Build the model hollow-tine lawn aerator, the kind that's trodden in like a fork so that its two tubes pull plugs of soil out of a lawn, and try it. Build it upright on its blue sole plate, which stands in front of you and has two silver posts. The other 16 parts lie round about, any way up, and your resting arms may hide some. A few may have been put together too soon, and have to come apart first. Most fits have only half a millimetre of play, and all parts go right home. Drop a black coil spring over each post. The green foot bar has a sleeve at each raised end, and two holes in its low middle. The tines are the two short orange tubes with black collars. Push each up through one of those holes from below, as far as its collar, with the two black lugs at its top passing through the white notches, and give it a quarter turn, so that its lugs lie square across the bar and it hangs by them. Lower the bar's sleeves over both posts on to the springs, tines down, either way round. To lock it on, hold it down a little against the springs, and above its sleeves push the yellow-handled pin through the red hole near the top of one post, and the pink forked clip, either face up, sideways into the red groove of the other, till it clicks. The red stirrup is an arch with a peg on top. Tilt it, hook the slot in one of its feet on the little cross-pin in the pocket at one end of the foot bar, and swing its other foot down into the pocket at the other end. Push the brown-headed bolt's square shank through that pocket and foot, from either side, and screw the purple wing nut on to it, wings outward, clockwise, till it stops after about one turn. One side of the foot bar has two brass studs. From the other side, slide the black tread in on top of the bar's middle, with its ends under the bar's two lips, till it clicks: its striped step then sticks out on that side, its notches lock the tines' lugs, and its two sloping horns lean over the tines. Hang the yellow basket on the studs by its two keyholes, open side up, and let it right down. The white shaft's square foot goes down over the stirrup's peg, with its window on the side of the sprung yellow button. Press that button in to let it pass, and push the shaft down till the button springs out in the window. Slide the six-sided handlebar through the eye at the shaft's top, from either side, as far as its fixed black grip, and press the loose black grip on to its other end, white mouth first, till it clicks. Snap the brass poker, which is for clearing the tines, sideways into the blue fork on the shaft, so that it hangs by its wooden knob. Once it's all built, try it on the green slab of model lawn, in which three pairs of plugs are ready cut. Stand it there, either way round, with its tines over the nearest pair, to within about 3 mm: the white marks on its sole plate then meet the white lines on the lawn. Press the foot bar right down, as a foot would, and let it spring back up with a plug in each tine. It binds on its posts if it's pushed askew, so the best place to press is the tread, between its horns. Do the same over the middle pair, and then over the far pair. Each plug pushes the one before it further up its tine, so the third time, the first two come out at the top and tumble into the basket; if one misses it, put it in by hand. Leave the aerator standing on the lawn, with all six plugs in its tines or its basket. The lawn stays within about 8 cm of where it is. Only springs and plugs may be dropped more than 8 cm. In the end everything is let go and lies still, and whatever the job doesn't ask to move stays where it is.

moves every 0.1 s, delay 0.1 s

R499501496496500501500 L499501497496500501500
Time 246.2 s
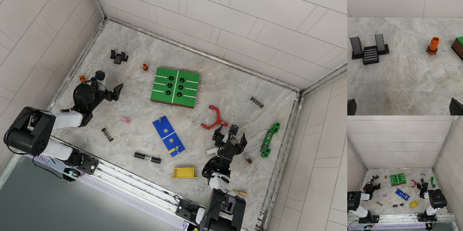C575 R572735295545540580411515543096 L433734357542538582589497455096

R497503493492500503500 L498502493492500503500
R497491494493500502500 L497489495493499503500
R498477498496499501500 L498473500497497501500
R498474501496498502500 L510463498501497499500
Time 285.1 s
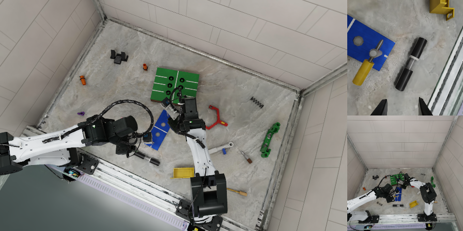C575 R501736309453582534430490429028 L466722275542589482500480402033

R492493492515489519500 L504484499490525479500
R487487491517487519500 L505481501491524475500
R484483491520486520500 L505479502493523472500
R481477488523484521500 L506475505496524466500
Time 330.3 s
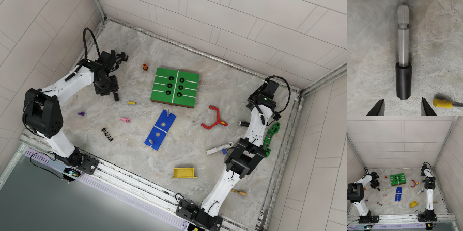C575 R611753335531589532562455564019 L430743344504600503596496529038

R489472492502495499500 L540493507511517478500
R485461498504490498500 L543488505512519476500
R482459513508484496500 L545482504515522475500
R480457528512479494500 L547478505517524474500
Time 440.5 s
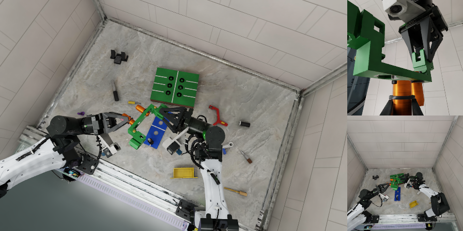C575 R492668297408492538482595476027 L468666292597477508519592534019

L497484498505499494490
L498487498503500495490
L498491499502500497490
L499494499
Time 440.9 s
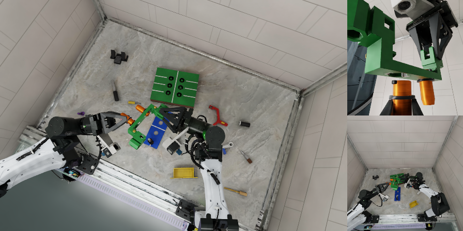C575 R492668297408492538482596476027 L467663291596473507522590538019

L499497500
L500498500
hold
hold
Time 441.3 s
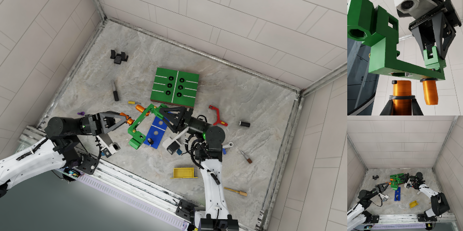C575 R492668297408492538482596477027 L467662291596472507524589538019

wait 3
L500500501500499499490
L501499501500498498490
L502500501
L503501500
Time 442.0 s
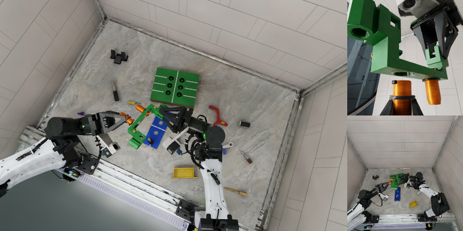C575 R492668297408492538482595476027 L467661291595471508524589539019

L503503499
L503503499
L503503498
L503504499500499500490
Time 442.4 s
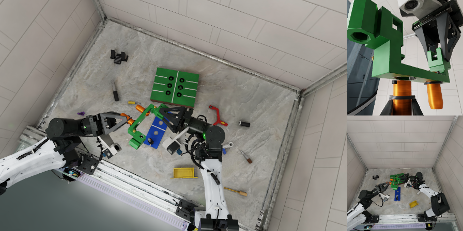C575 R492668297408492538482595476027 L468661291595470508525589538019

L502504499
L502504500
L501504499
L501504499
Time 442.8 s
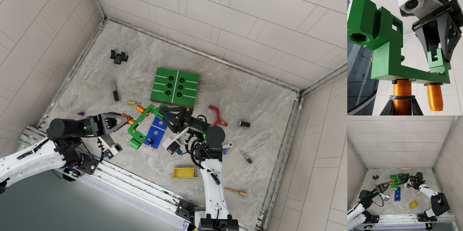C575 R492668297408492537482595476027 L469661290595470509525589538019

L501504499
L501504499
L501504499
L501504499
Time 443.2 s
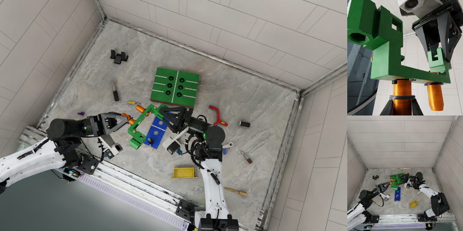C575 R492668297408492537482595476027 L469661291595469509525589538019

L501504499
L501505499
L501505499
L501504499
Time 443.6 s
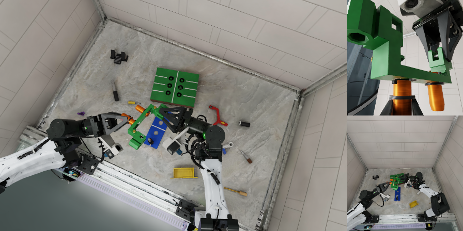C575 R492668297407492537482595476027 L469661290595469509525588539019

L501504499
L501504500
L500504500
L500504500498500501490
L499503501
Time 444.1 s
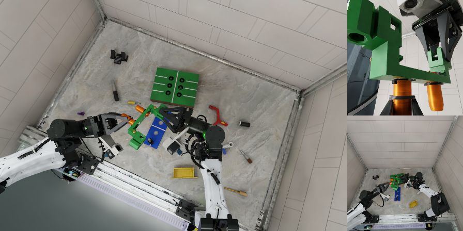C575 R492668297407492537482595476027 L469661290595469509525588539019

L498502501
L498501500
L497499499499499500490
L497499500
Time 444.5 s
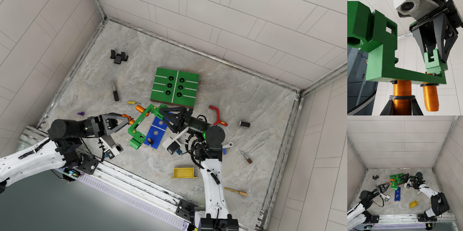C575 R492668297407492537482595476027 L469662290595470509525589538019

L497499500
L498500501
L498500501
L499499501
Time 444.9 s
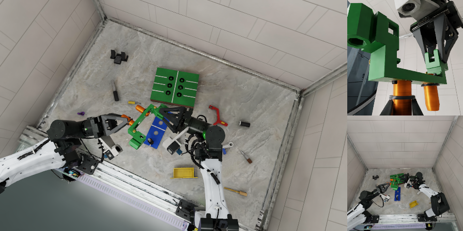C575 R492668297407492537482595476027 L469662290595470509525589538019

L499499502
L499498502
L499498501
L499498501
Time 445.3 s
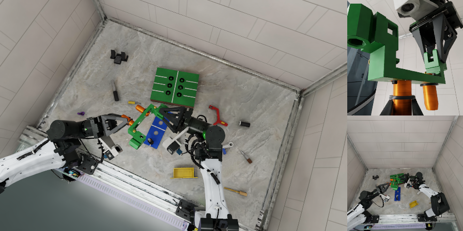C575 R492668297408492537482595476027 L468663290595470510524589538019

L499498501
L500498501
L500498501
L500498501
L499497502
L499496503500499498490
L499497503
L500497503
L500497503
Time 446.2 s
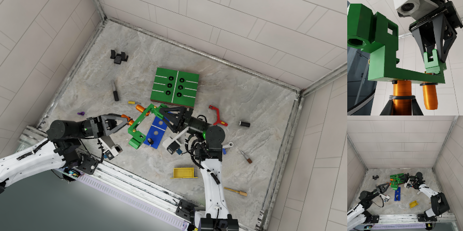C575 R492668297408492538482595476027 L468662290595470510524590537019

L500498503
L499497502
L499498502
L499498502
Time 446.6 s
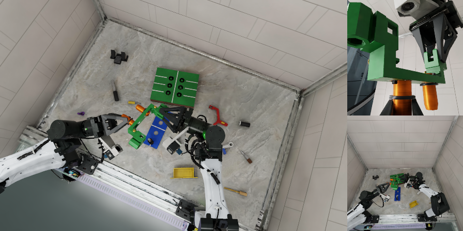C575 R492668297408492538482595476027 L469662290595470510524590537019

L499498502
hold
hold
hold
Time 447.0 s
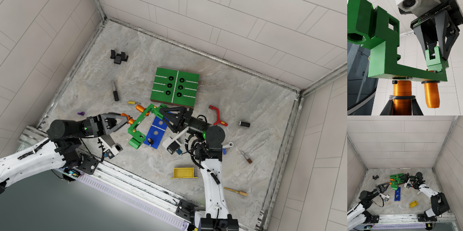C575 R492668297408492538482595476027 L468662291594469511525589538019

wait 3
L501501499
L502501498
L502501498
L502500498499500500490
L502500499
hold
L502500499
L502499498499498499490
L502499498
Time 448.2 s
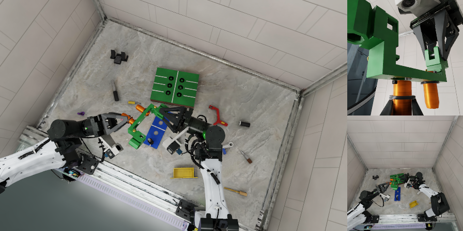C575 R492668297408492538482595476027 L469662291594469511525589537019

L501500499
hold
hold
hold
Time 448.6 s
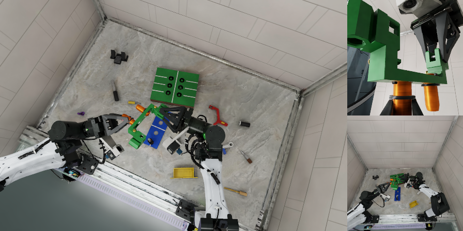C575 R492668297408492538482595476027 L469662290594469512525590537019

hold
hold
hold
L500499499
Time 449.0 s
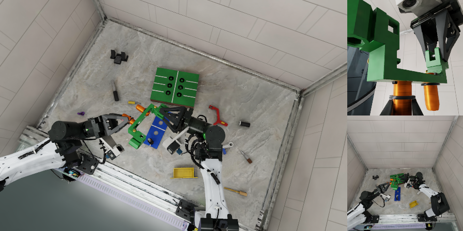C575 R492668297408492538482595476027 L469662291594468513525590537019

hold
L500498499
L501499499
L501499499500500499490
